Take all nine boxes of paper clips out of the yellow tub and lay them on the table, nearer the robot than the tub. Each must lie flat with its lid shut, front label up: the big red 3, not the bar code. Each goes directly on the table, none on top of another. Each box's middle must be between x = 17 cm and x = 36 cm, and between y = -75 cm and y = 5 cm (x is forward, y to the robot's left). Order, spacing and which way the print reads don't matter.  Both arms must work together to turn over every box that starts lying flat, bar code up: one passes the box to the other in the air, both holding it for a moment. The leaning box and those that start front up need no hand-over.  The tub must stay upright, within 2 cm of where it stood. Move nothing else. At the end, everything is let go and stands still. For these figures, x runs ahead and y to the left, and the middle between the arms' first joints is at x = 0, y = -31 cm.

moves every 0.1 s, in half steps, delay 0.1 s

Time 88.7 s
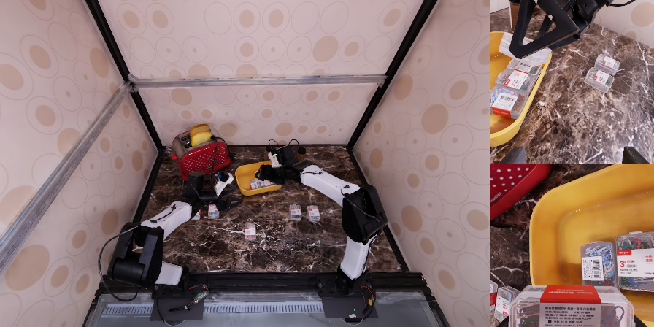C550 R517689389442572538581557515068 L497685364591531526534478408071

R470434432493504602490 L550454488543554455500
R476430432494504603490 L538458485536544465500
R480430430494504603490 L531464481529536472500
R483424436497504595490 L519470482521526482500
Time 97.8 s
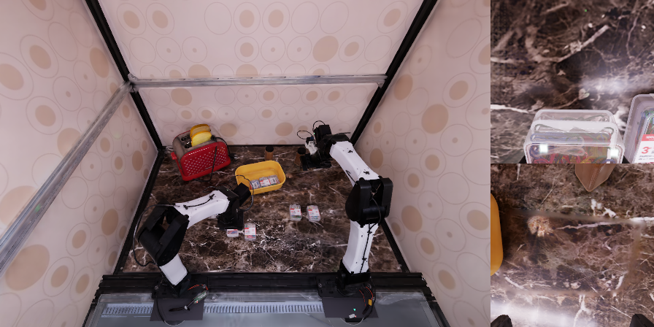C550 R573690403491595529598504519079 L486718339503600498600497500049

R497504497 L479540487497500511490
L478538486496500513490
L476530484496500513490
L476524484496500513490
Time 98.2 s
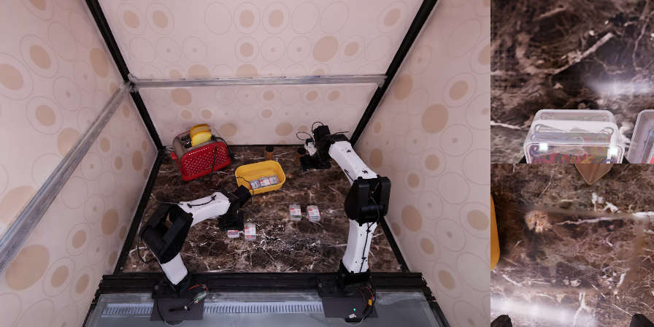C550 R573691403491596526598504519079 L487722340504600499600496501049

L475518483496500513490
L473518481496500513490
L473518478494500514490
L473518478494500514490
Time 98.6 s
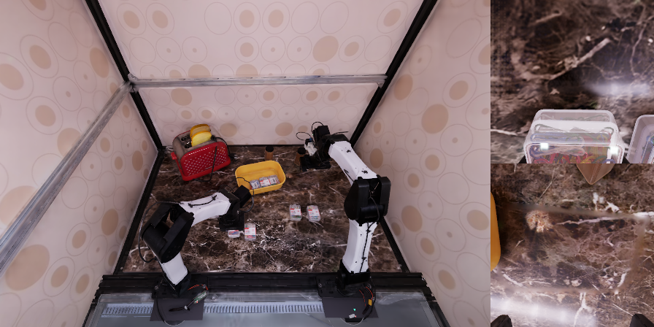C550 R573691402491596526598504520079 L487723340504600500600496501049

L476512481494500511490
L482508487496500510490
L487504490496500507490
L492502494
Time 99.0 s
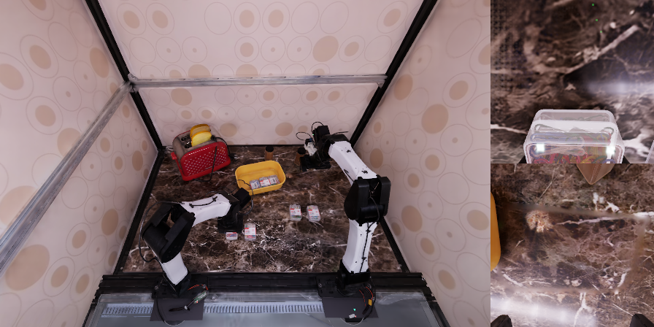C550 R573691402491596526598504520079 L484724338500600498600500500049

L494502494
L497502494
L497502494
L499502496
L499502496
hold
L500494497497500500534
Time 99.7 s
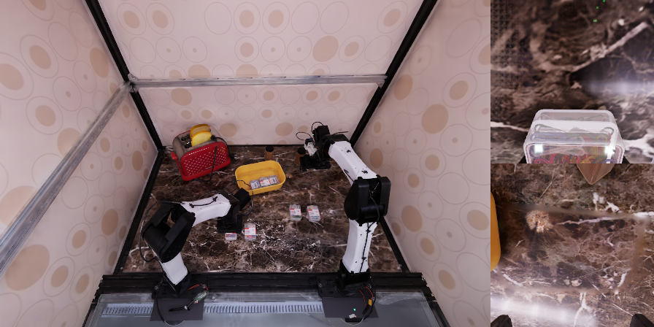C550 R573691402491596526598504520079 L484725338499600498600501500049

L500486500497500500534
L501472501499500499529
L510454510503500494500
L517412517507500493500
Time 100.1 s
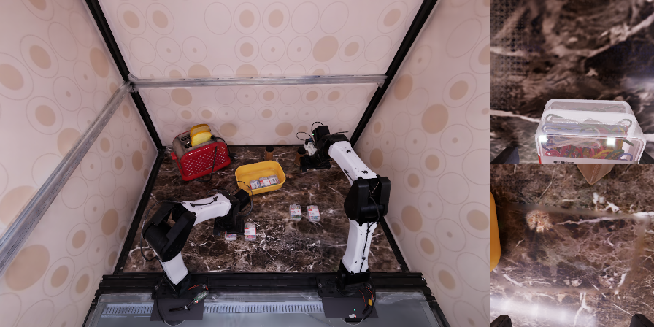C550 R573691402491596526598504520079 L482724336495600494600505500081

L518376519509500492500
L528348537514514483500
L535340550517528480500
L544382569522548476500
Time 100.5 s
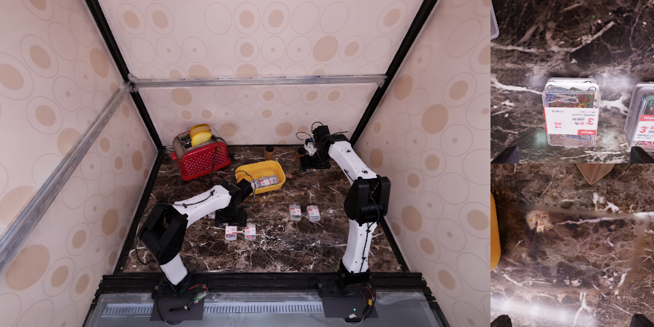C550 R573691402491596526598504520079 L485708340498600497600502498081

L552424583524562474500
L558468594526572472500
L569488606529580469500
L580488617536584462500
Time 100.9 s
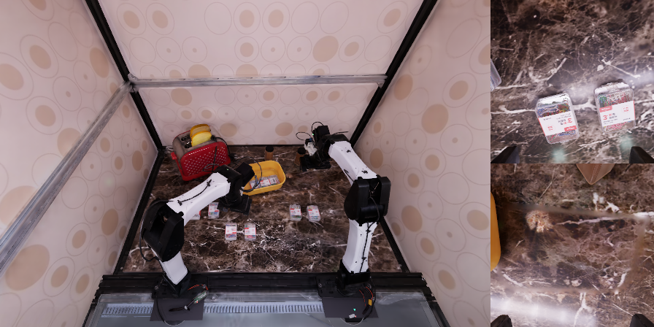C550 R573691403491596526598504520079 L491699351507600503596494473081

L590478624543586455500
L596470630546588453500
L597466632547588451500
L598466633547588451500
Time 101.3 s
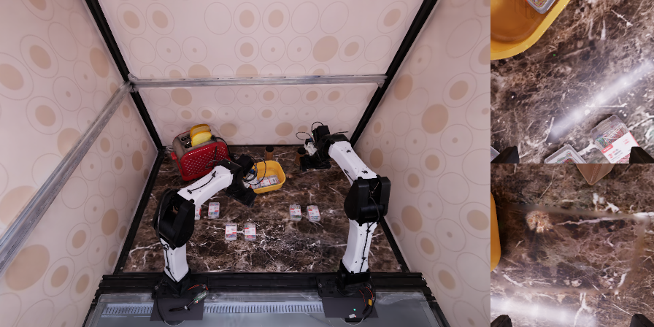C550 R573691403491596526598504520079 L501702365523597506578485439081

L597464629549588450500
L598466630549588450500
L600468629547586451500
L594482623543574455500
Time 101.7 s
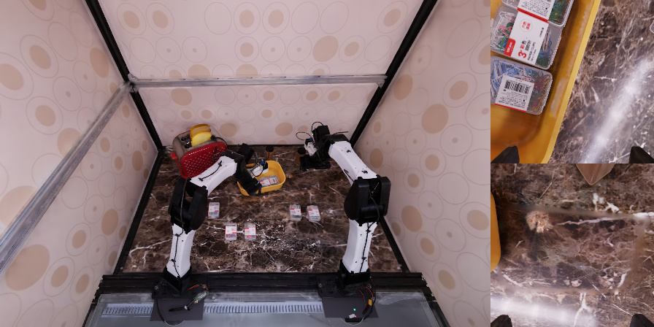C550 R573691403491596526598504520079 L513703383543590506547483413081

L585498607536562462500
L561504572524542474500
L543500547519528479500
L524482524514518483500
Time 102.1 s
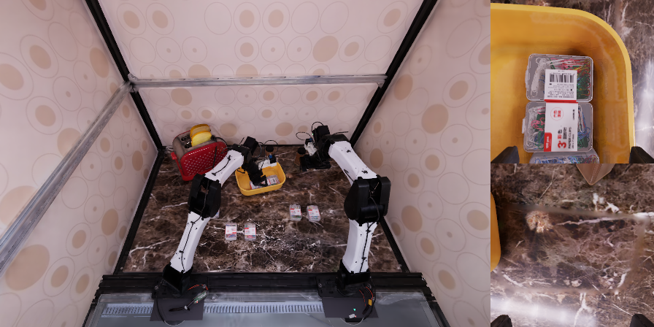C550 R573691403491596526598504520079 L525709399555583503522489403081

L518468519514512483500
L515464519513510485500
L515464519512508483500
L515466519512508483500
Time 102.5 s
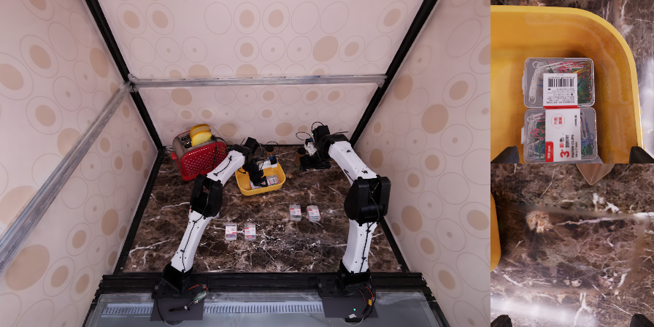C550 R573691403491596526598504520079 L526710399556583501518489402081

L515470519513506485500
L511472520512504486500
L508476520510502490500
L505480514507502493500
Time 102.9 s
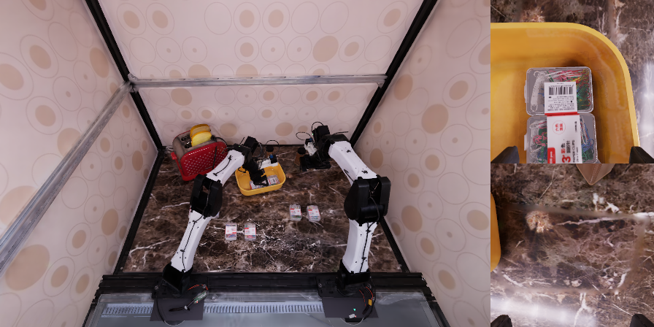C550 R573691403491596526598504520079 L527708400559580501516490402081

L506486509507500496500
L503498503
L500506497
L499502496
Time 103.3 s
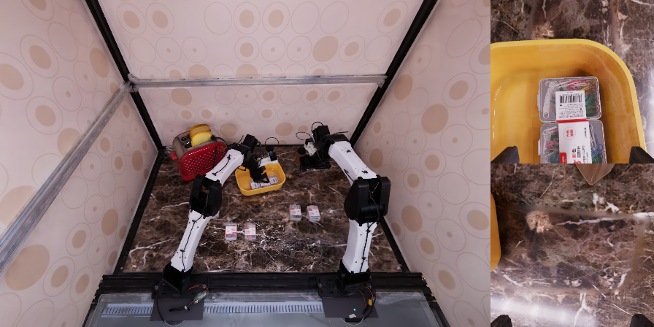C550 R573691403491596526598504520079 L528706402562578504515493401081

L499500496
L499498496
L499498496
L499498496
L499494499
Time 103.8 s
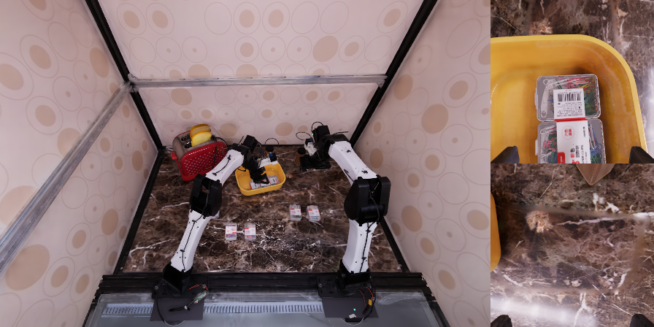C550 R573691403491596526598504520079 L528707402562579503515493401081

L500492500
L500488503
L500488503
L500488503
L500488503
L500488503
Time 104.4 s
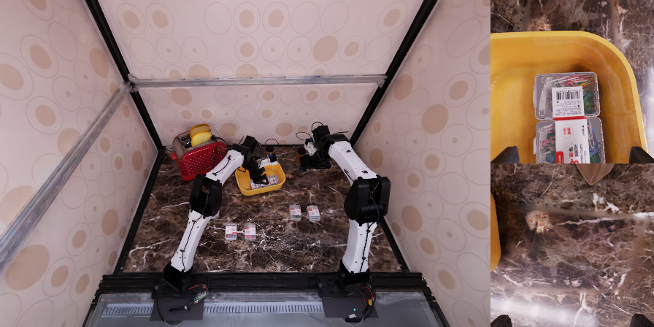C550 R573691403491596526598504520079 L528707402561579503515492401081

L499492501
L499496501
hold
hold
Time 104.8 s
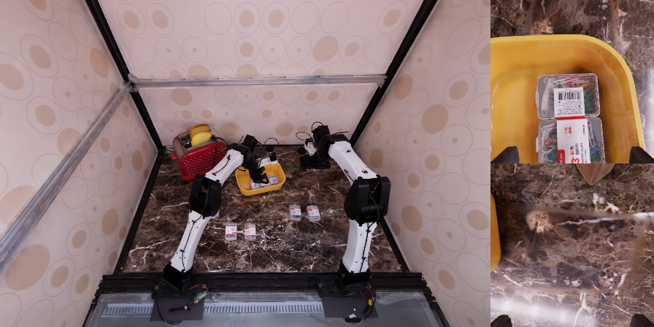C550 R573691403491596526598504520079 L528706402561579504515493401081

hold
L501506501497500500500
L501512504496498501500
L501530507492494500500
L501556507486490503500
L500580503480490505500
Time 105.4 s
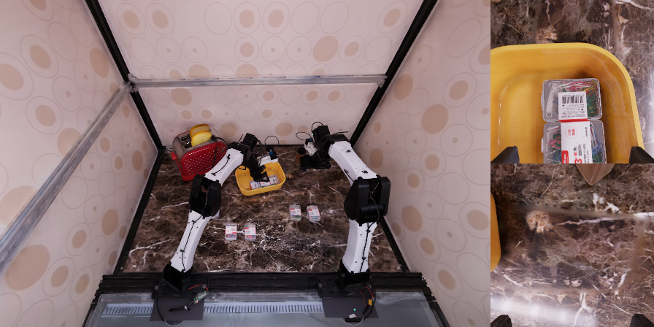C550 R573691403491596526598504520079 L528704403562578506517494402081

L499592501480494508500
L500592500483496508500
L499584499484498510500
L497574497486498508500
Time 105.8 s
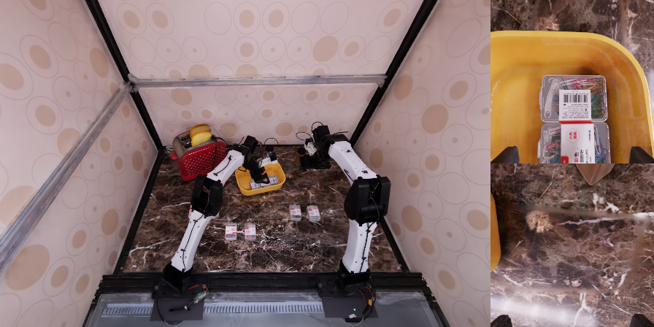C550 R573691403491596526598504520079 L528709403561579504520489403081

L497566497487500507500
L496568496487500507500
L496570493487500507500
L496572493487500507500
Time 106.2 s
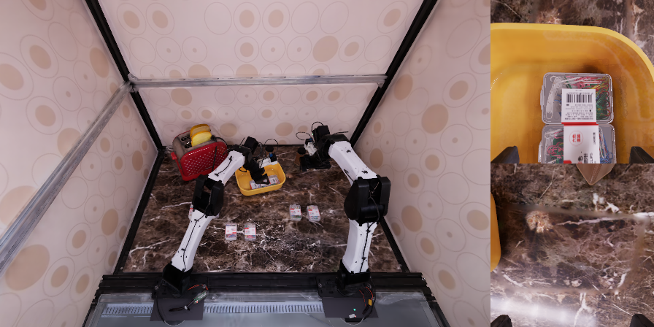C550 R573691403491596526598504520079 L528711404560580504521489403081

L496574496487500507500
L496578496487500507500
L496574496489500505500
L496564496490500504500
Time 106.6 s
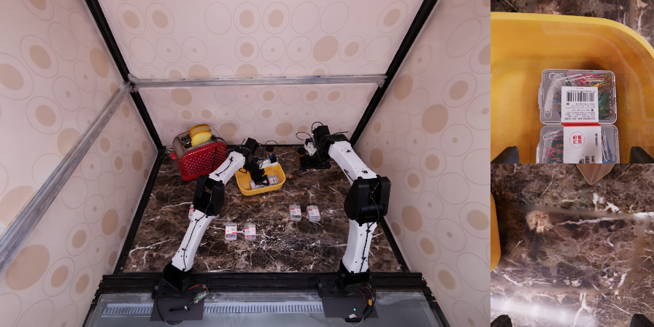C550 R573691403491596526598504520079 L528714404560580502521487403081

L497556497493500504500
L496558496490500504500
L494558494490500504500
L494556494489500505500
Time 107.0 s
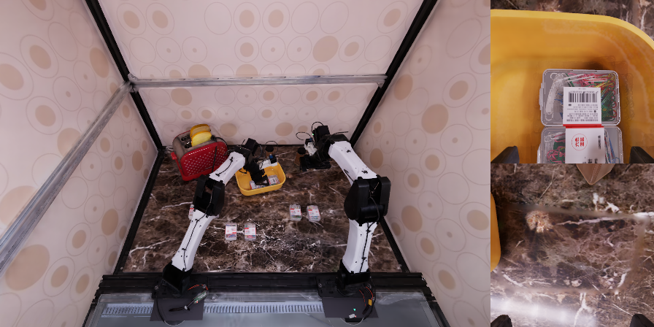C550 R573691403491596526598504520079 L528715404560580503521488403081

L496552493490500504500
L494540494493500504500
L497516497
L494516497
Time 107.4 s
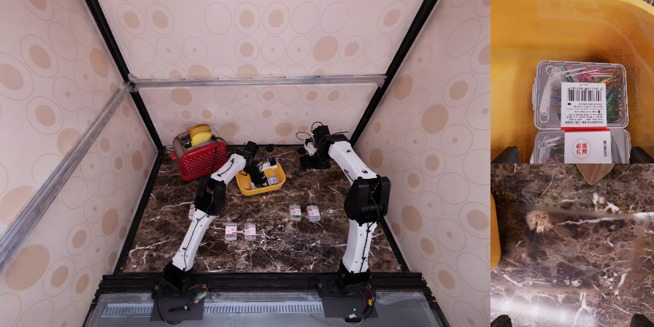C550 R573691403491596526598504520079 L528719403560580500521484403081

L494516497
L494516497
L494516497
L494514497
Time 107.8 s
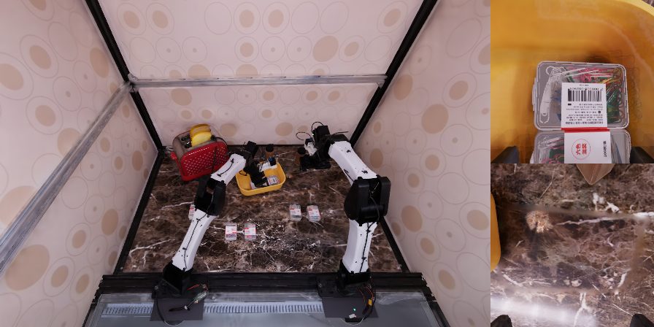C550 R573691403491596526598504520079 L528719403560580500521484403081

L496506499
L500496500
L497496497
L496496493
L496496493
L497496491
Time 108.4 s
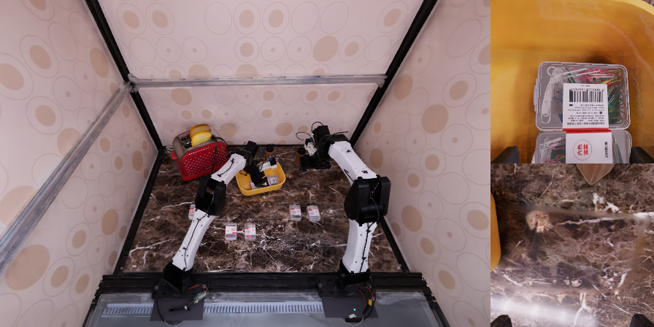C550 R573691403491596526598504520079 L529719404560580499521484404081

L496500493
L496506493
L494510494
L493514496
